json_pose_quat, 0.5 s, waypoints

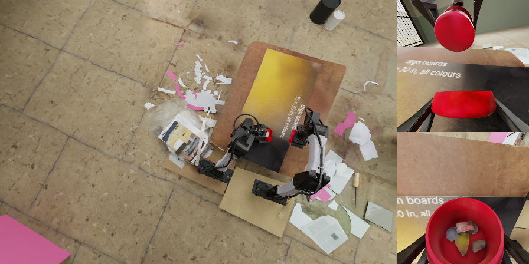R 359 -183 139, 6 -15 -99, -100 -1 -5, 84. L 337 -42 49, 16 -98 -13, -97 -13 -18, 80. Camera -25 300 1239, 19 7 -98, 35 -94 0
{"right": {"position": [0.359, -0.183, 0.139], "rotation": [0.035, 0.705, -0.704, 0.074], "gripper": 0.084}, "left": {"position": [0.337, -0.042, 0.049], "rotation": [0.379, 0.525, -0.539, 0.538], "gripper": 0.080}}

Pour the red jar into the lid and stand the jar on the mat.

{"right": {"position": [0.361, -0.196, 0.131], "rotation": [0.078, 0.676, -0.729, 0.069], "gripper": 0.065}, "left": {"position": [0.334, -0.047, 0.031], "rotation": [0.398, 0.525, -0.535, 0.528], "gripper": 0.065}}
